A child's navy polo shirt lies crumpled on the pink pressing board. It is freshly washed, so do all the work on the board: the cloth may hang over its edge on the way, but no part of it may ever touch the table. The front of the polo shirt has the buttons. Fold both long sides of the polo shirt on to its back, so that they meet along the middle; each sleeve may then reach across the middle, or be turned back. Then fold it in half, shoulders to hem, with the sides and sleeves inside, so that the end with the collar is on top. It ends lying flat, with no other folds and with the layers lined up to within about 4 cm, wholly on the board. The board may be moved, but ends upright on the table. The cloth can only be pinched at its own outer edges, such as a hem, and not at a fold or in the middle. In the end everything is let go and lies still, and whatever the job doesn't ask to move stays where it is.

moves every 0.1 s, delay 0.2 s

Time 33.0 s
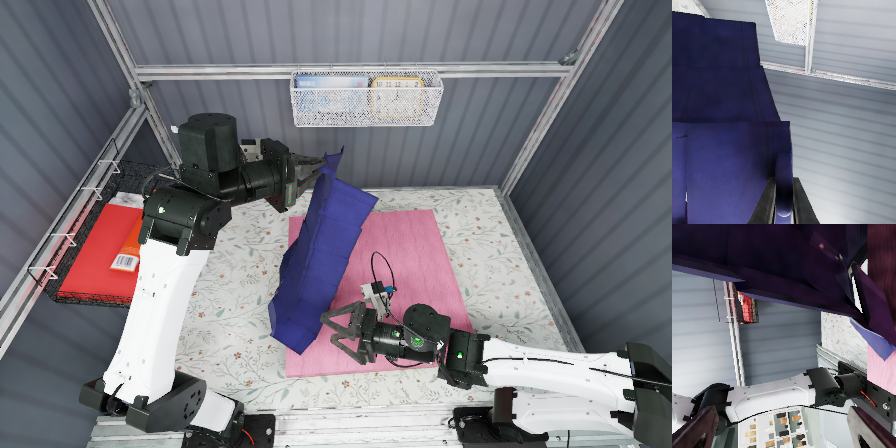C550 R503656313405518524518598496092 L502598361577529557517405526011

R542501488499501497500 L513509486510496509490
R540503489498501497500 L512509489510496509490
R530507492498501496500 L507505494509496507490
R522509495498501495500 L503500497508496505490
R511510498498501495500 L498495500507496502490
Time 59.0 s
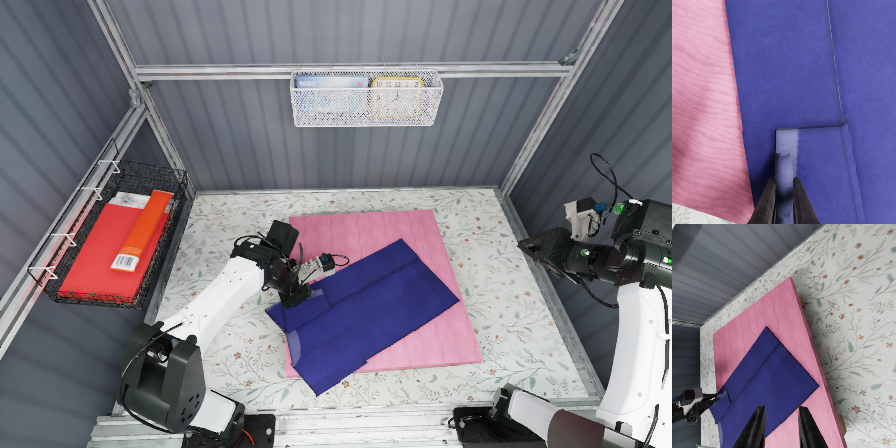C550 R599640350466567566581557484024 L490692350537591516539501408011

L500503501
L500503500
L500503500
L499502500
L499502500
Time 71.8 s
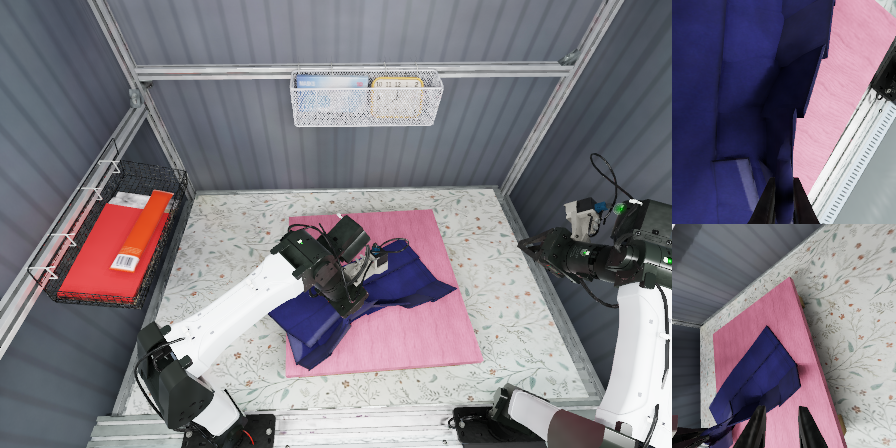C550 R599640350466567566581557484024 L516666335540592504557479420011

L496512524486506480490
L506520511487506479490
L513524504488505479490
L518514502494504481490
L520503505500503482490
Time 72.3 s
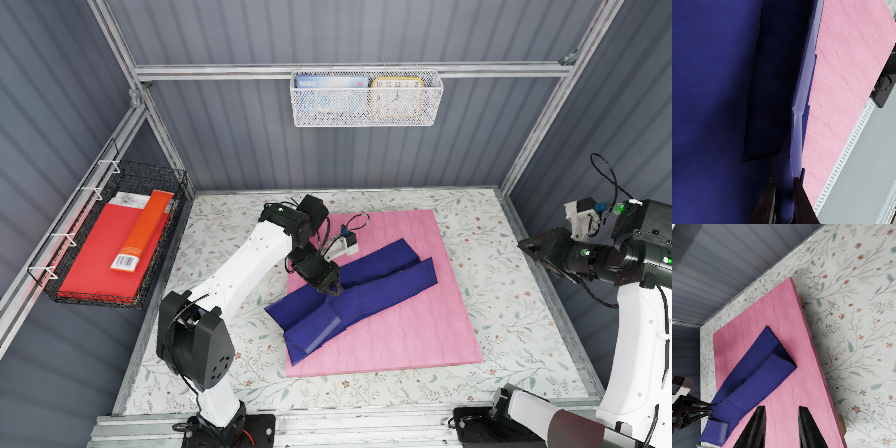C550 R599640350466567566581557484024 L507679343550584480555451432011

L519491509505503485490
L516485511507502488490
L514483511507502490490
L513484510507501491490
L512484510506501491490
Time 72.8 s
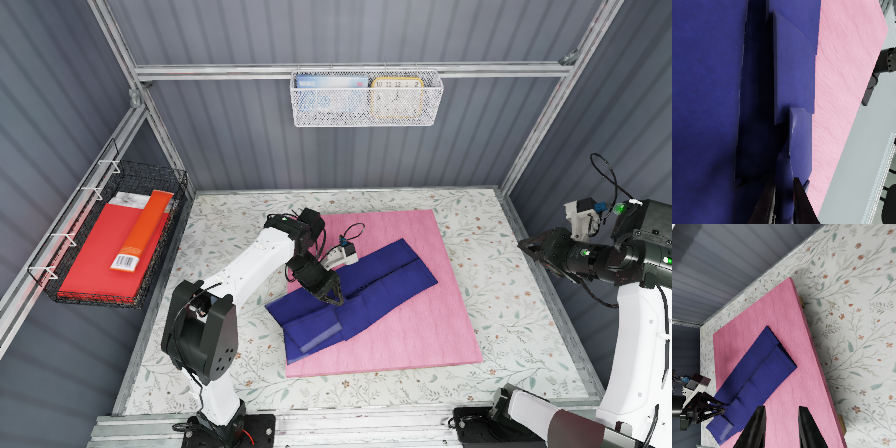C550 R599640350466567566581557484024 L510684342556579475549444434011

L512484510506501492490
L510485508506501493490
L508487507505501494490
L505491505504501496490
L503494502502500498490
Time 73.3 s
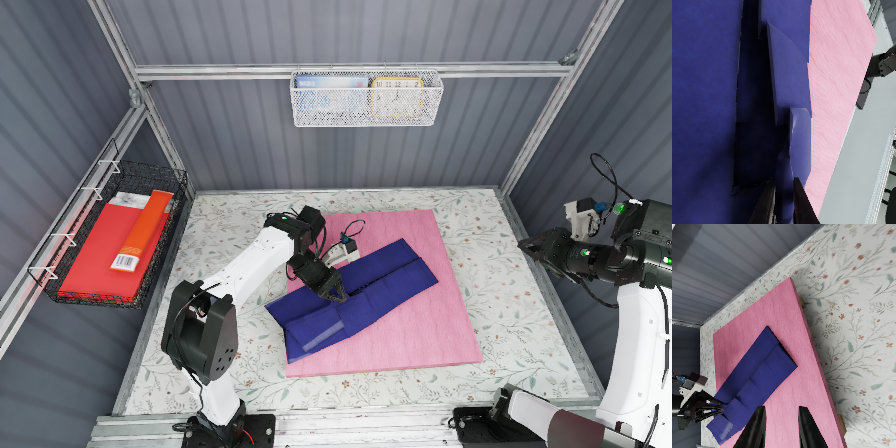C550 R599640350466567566581557484024 L512682343560576477546443432011

L501496501
L500498500
L499498500
L499498500
hold
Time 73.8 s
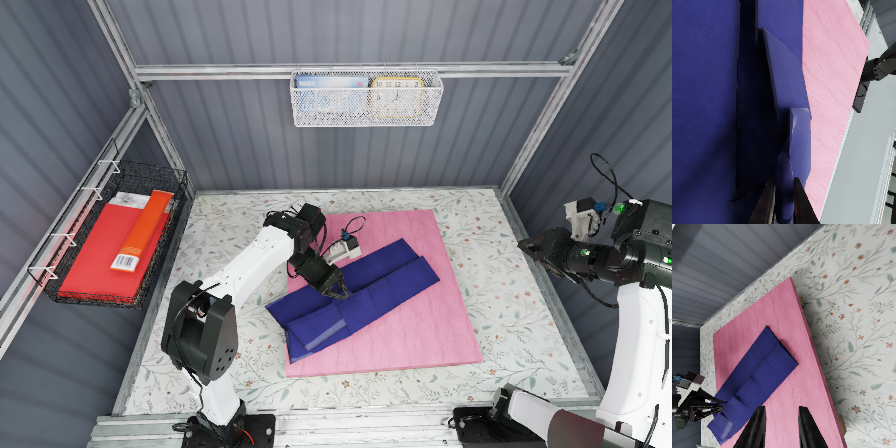C550 R599640350466567566581557484024 L513680344562575478544443431011

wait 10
R493502507498496499500 L498502503
R486503515497493497500 L495503507
R469507529494487494500 L495504509502500501514
R457509538493484491500 L495506509503501502505
R448511541494484489500 L495510509505502504510
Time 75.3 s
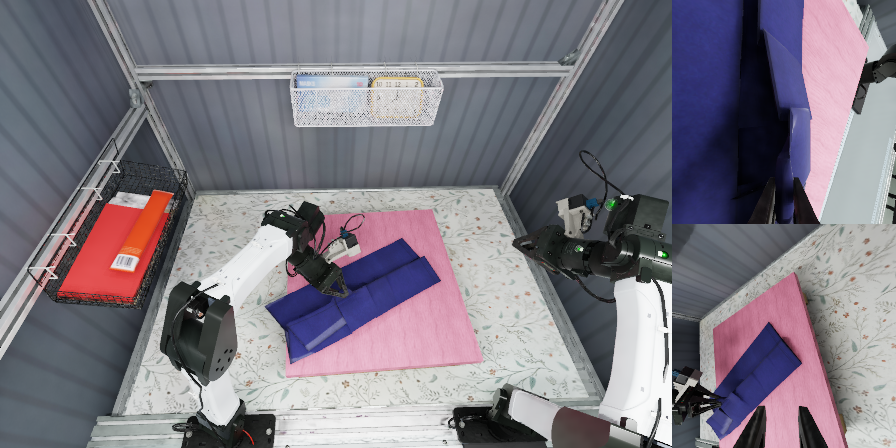C550 R594641353461570560583555489024 L512679346563575480545444431012

R447512541495486488500 L493512511506502506500
R445513535497488488500 L488513518511501509500
R443512531498489488500 L485513525515501511500
R440514524500489488500 L480503531520500513500
R438514519501490488500 L477492535523499515500
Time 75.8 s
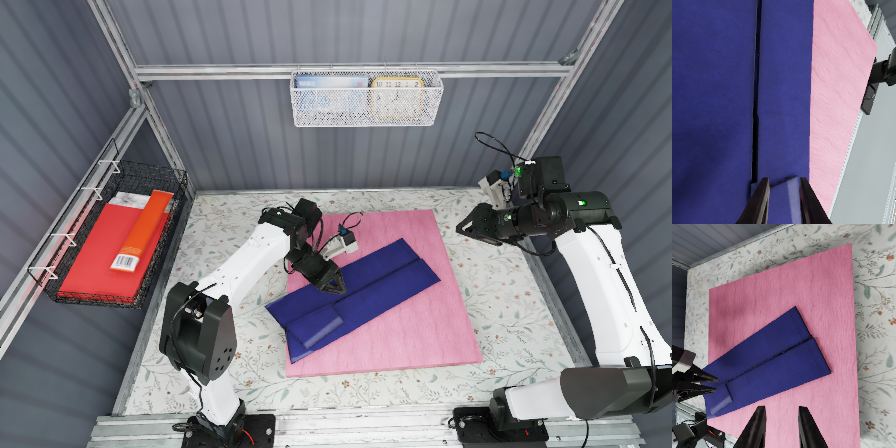C550 R567647366456580541590543510024 L510680348559579485547451427022

R437515513502490489500 L469475532522493513500
R436515509503491489500 L461462526519487510500
R436516504503491490500 L448454515514478505500
R436517500504492491500 L442452508510471502500
R436518495505492491500 L439455499506466499500
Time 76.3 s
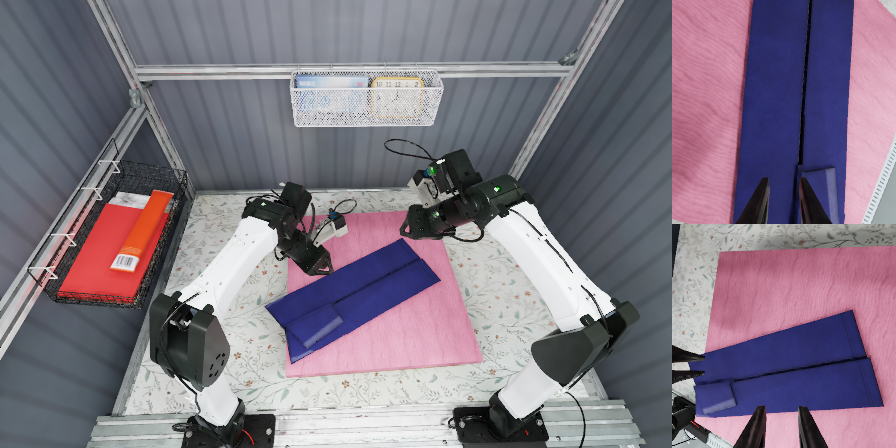C550 R538654368460586531590531530024 L499668359551585512559475424022

R436518491505492492500 L440459494504465497500
R436518486506492492500 L441462488503463494500
R437518482507493493500 L442465483503462493500
R440519477507493493500 L444468476504461491500
R441519474508493494500 L446471471504461490500
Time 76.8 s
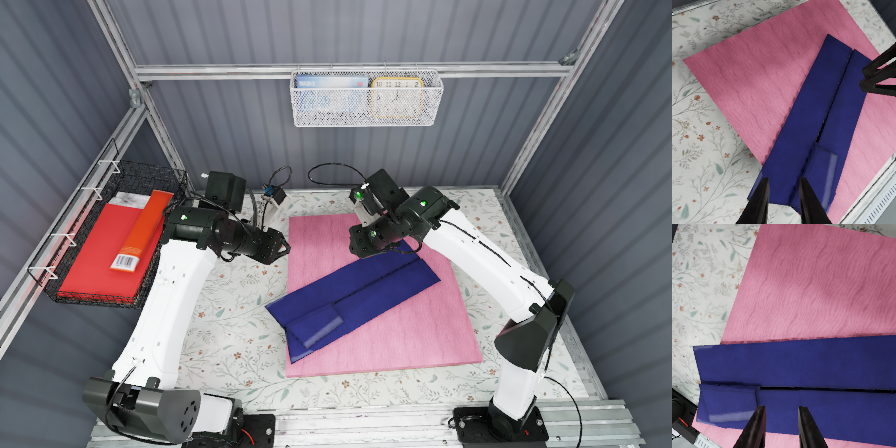C550 R511661359463589528585521548024 L474644355545577545586477454022

R443519471508493494500 L451476469503462490500
R445520468508494495500 L455479470503464489500
R447520464508494495500 L467490479501472491500
R449522461508494495500 L476497488499479493500
R457526465507495495504 L487505499497488496500
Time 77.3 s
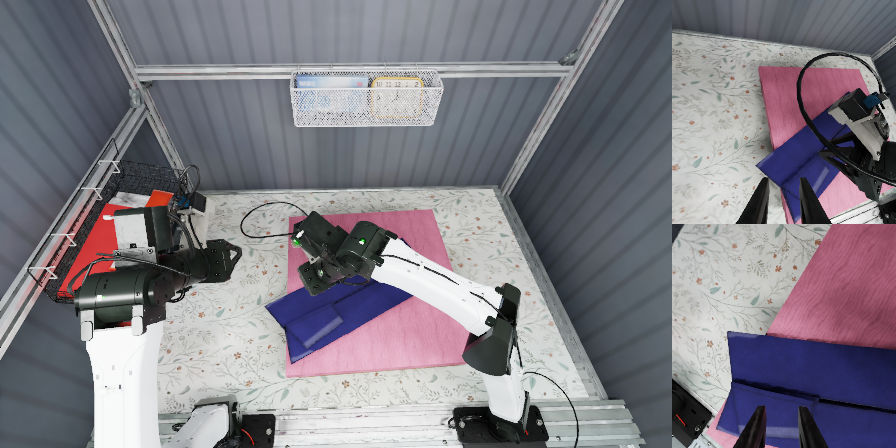C550 R487669342465589528577511562024 L455628339527563572594467494022

R464531470506496494500 L490509506496493498500
R479536485504499492500 L492510510496495500500
R488537497503502491500 L492509510497496501500
R496530504502503492500 L493509511497497502500
R499522506501503494500 L493509511498497502500
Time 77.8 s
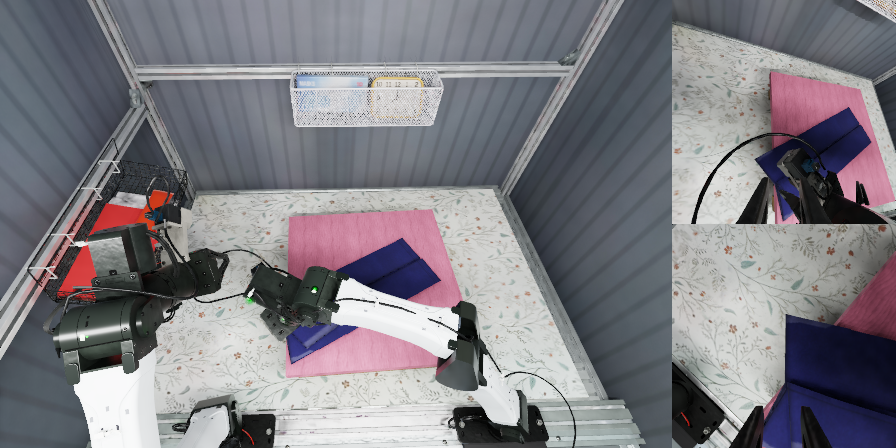C550 R473681327468591528571503571027 L454627336524562575592462501022

R502512506502503496500 L494508510498498502500
R503507505502503497500 L495504508
R503506504502503497500 L497498506
R503506505502503497500 L499497503
R503505505502503497500 L500497501
